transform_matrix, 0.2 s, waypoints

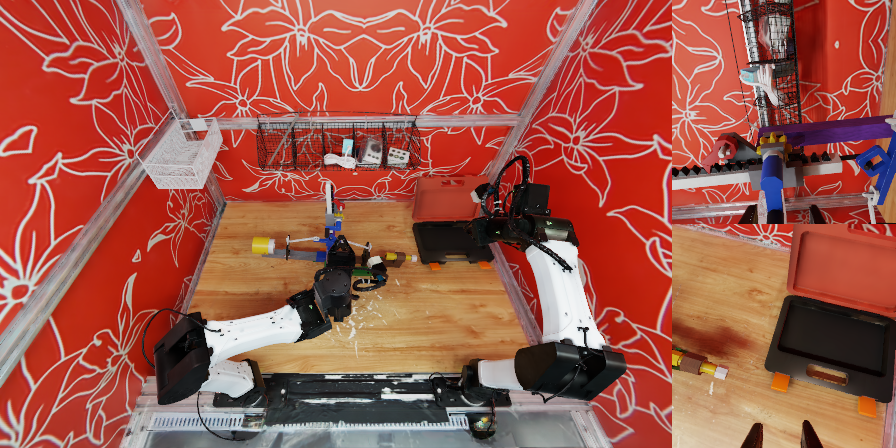R 352 -315 290, 66 19 -73, 28 -96 0, 20. L 294 53 301, 100 -4 0, 0 12 -99, 29. Camera -138 59 881, 65 1 -76, 0 -100 -1
right matrix: 0.698 0.283 0.658 0.352 0.206 -0.959 0.194 -0.315 0.686 0.000 -0.728 0.290; gripper: 0.020
left matrix: -0.040 0.001 0.999 0.294 -0.992 0.117 -0.039 0.053 -0.117 -0.993 -0.004 0.301; gripper: 0.029

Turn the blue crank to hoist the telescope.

right matrix: 0.697 0.284 0.658 0.352 0.207 -0.959 0.194 -0.315 0.686 0.001 -0.727 0.290
left matrix: -0.022 0.002 1.000 0.281 -0.983 -0.184 -0.022 0.061 0.184 -0.983 0.006 0.309; gripper: 0.030
